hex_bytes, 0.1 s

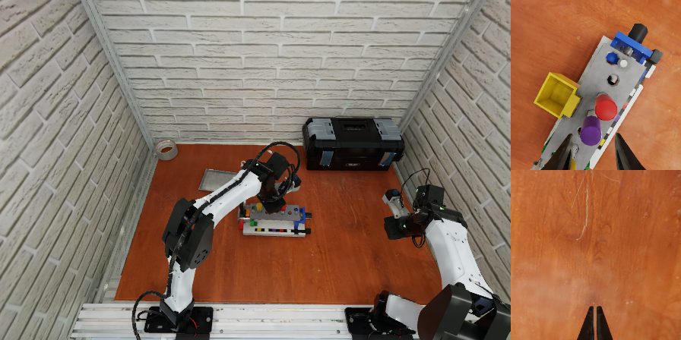R 444 762 365, -7 93 36, 99 1 16, 3. L 74 765 452, 29 95 14, 46 -1 -89, 38. Camera 895, 1 78 62, 100 -1 0

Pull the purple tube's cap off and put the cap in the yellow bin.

800800800800800800F7F7F5800821803807801984
